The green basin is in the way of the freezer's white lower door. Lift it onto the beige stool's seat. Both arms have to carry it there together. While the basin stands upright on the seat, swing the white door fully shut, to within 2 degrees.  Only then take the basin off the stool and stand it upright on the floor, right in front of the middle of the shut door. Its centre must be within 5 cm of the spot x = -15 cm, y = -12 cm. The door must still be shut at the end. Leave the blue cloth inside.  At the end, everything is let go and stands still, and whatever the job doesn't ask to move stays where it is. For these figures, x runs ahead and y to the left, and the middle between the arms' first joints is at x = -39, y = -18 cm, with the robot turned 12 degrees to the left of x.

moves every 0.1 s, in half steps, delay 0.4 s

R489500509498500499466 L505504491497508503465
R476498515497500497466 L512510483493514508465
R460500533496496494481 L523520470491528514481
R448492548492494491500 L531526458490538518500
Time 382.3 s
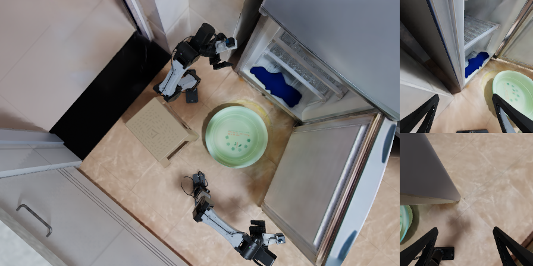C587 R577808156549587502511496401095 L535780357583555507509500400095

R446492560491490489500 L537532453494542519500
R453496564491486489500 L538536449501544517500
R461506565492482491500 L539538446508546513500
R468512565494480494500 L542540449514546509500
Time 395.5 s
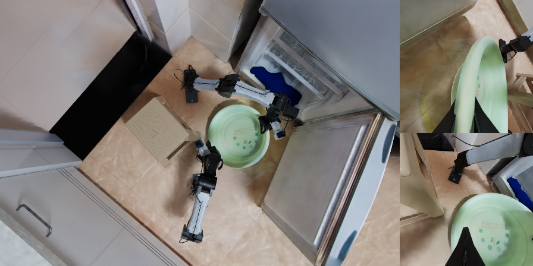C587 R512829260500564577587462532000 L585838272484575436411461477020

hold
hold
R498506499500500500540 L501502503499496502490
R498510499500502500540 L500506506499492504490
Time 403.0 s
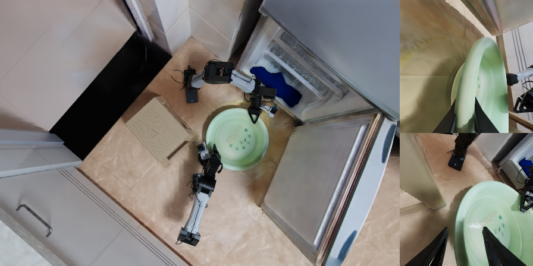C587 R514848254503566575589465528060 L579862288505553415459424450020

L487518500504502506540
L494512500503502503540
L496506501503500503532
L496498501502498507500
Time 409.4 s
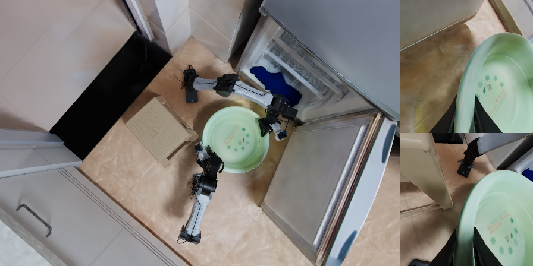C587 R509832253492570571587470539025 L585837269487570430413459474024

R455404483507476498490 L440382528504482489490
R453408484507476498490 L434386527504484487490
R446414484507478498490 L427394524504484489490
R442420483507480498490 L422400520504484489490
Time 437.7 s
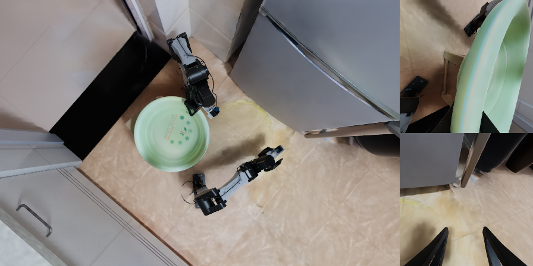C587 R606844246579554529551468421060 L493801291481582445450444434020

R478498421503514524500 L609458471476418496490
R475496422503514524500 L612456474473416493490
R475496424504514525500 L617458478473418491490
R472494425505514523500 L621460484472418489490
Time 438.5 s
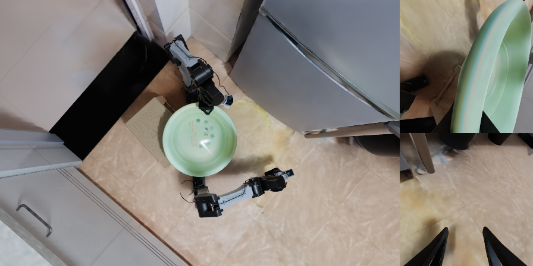C587 R612842216576565507533472410060 L511804294507586449490450414021

R468502430509516522500 L602492473454454478490
R470502433511516523500 L596482458446460473490
R471508435511516523500 L592480446439466469490
R473516436513514523500 L593482442439468467490
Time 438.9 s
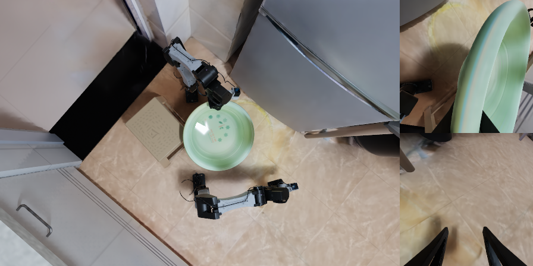C587 R613838201573568498521474406060 L524810301522590462516458411021

R473522436513514523500 L590488439439470467490
R473522436515514524500 L588490439441472468490
R474520439516514522500 L587490436439472467490
R475518441516514520500 L585490436440474465490
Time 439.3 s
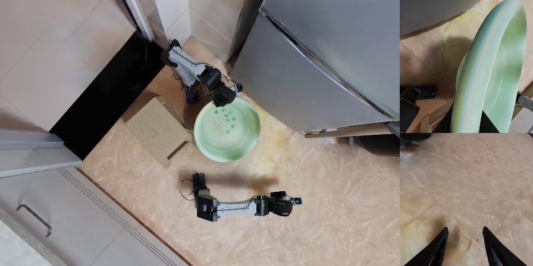C587 R614834184570570488506477403060 L531825309527592473531465411020

R475520443517514518500 L584490433441474463490
R477522444518514516500 L582490432441476463490
R475524473516506516500 L580490430441478463490
R476526503514500515500 L581490428441478463490
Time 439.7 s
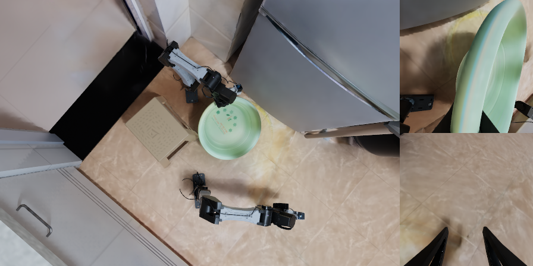C587 R615833169565573480493480402060 L534840311528593475536466413020

R477524526513494513500 L573504434444480471490
R479522531513492513500 L564518441451480477490
R481520532511490512500 L553502448456480481490
R481520532511490512500 L544506458463482485490
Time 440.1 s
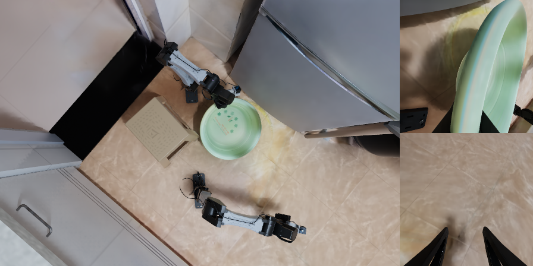C587 R614832156561575475482482403060 L536851310533590472536460416020

R484518528509492509500 L539510465466482489490
R487512521506494506500 L535518470469482492490
R490508511504496506500 L532508473470482494490
R492504504 L528508478474484496490
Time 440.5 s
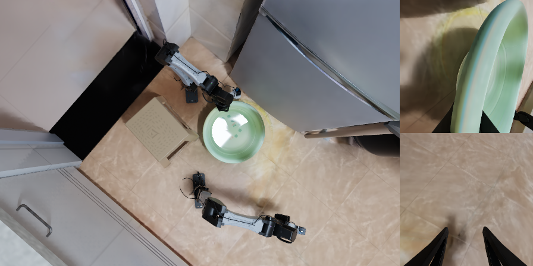C587 R614833156560576476481483403060 L539858306540584464534450420020

R496502501 L525512481477484499490
L522516484479484499490
R501496496 L518516485480486502490
R501496496 L516516489482486503490
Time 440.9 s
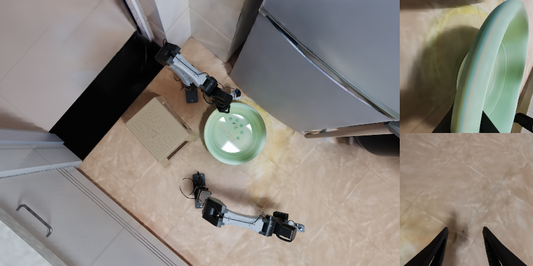C587 R612835159557580481486487402060 L541862304544580460532444424020

R501496496 L513516492482486503490
R501496496 L513518492484486503490
R501496498 L511520493486486504490
L510518495488486504490
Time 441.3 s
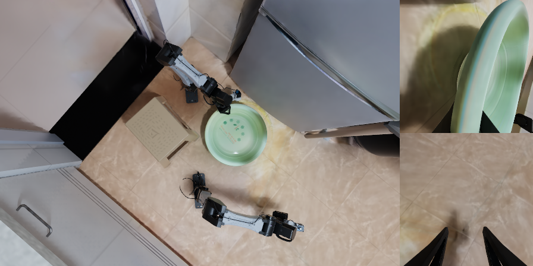C587 R611836160557580482486488402060 L543865303546578458531441425020

L511514499490486505490
R501496498 L510510501490486505490
L509510503490486505490
L508510501490486505490
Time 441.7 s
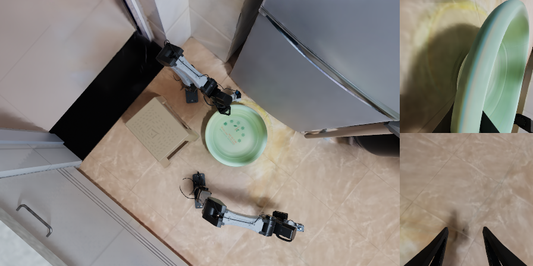C587 R611836160557580482486488402060 L543866302547577456531439427020

L508510501490486505490
L508508501492488504490
L508506503492488504490
L505504504494488504490
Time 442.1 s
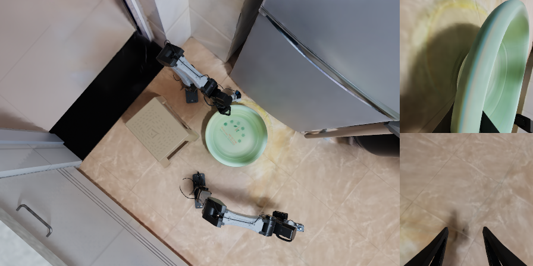C587 R611836160557580482486488402060 L543867302547576455531439427020

L505502504494488504490
L505504504494488504490
L505502504494488504540
L505504504494488504540
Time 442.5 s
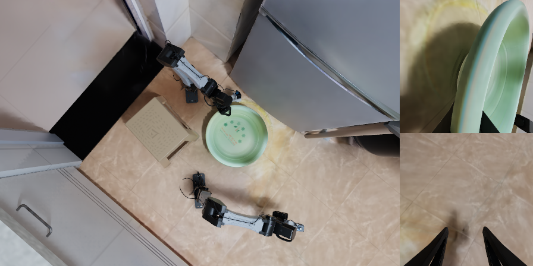C587 R611836160557580482486488402060 L544868301547576455531438428020

L503502503494490504531
L511478485484494497500
L511480487486496497500
L511480487487496496500
L511480485489498496500
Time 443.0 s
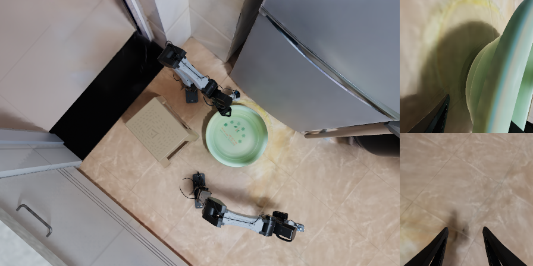C587 R612835159557580482486488402060 L542872304545580460536443426058

L509480484489500494500
L509480484489502494500
L503476491495502496500
L496474499502502501500
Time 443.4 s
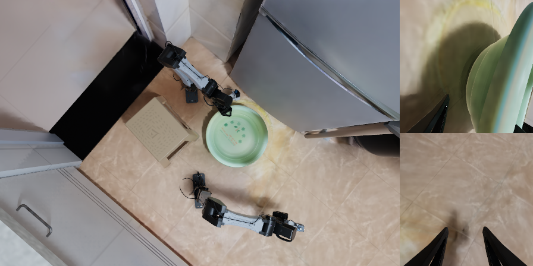C587 R612835159557580482486488402060 L543872304545580460538442428059

L486468510511502506500
L477460518520502511500
L473454525527502513500
L465456530533502515500
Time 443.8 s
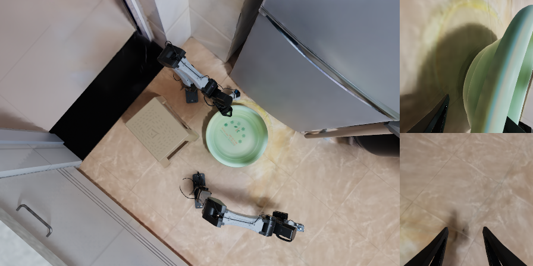C587 R612835159557580482486488402060 L543870304546578458539440430059

L461458534538502519500
L458458537541500522500
L459452535543500523500
L459452535545498523500
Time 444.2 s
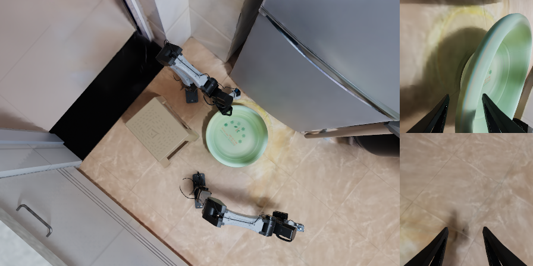C587 R612835159557580482486488402060 L542863304544581462540445427059

L460448531547498524500
L463446530549498525500
L471464530538496519500
L476486534527496513500
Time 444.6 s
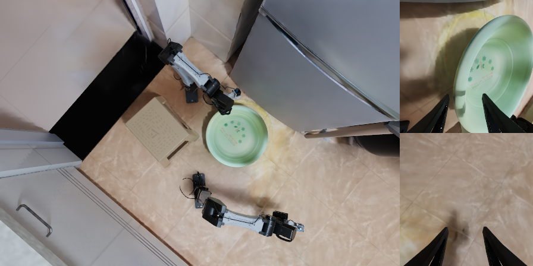C587 R612835159557580482486488402060 L538854306537589474542459419059

L477502537520496509500
L482502528516498508500
L489498520511500504500
L491498516509502503500
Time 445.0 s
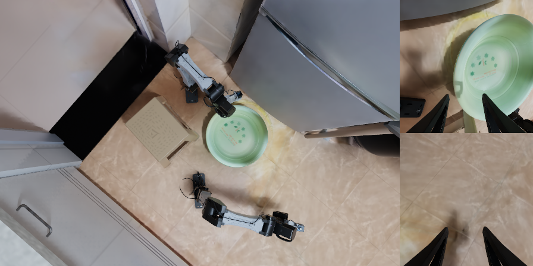C587 R612835159557580482486488402060 L536845305530595487545474414059

L494496511508502501500
L498494506
L499496502
hold
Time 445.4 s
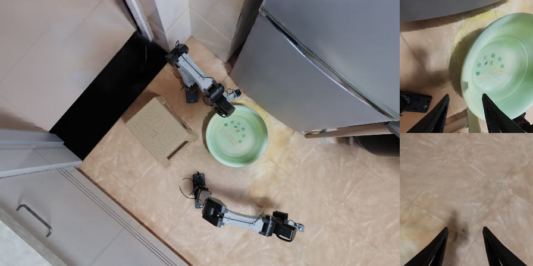C587 R612835159557580482486488402060 L534846308527596492547480414059

hold
hold
hold
hold
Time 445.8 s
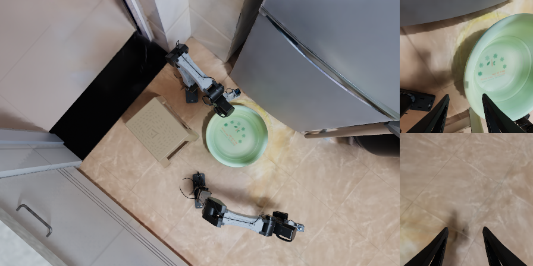C587 R612835159557580482486488402060 L533845309527596495547482413059

hold
hold
hold
hold
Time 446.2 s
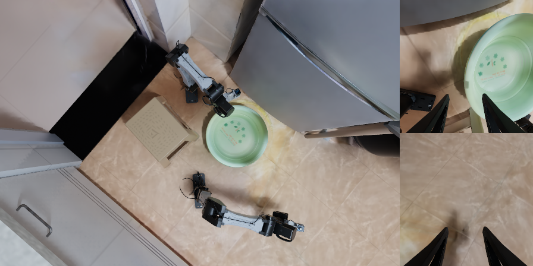C587 R612835159557580482486488402060 L533845309527596495546483413059

hold
hold
hold
hold
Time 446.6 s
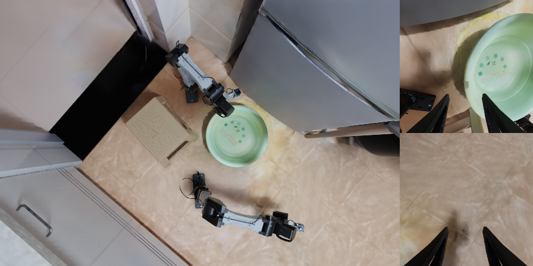C587 R612835159557580482486488402060 L533845309527596495546483413059

hold
hold
hold
hold
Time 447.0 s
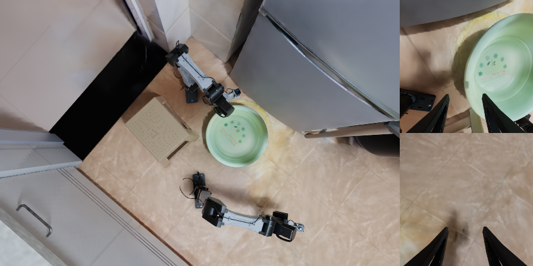C587 R612835159557580482486488402060 L533845309527596495546483413059

done
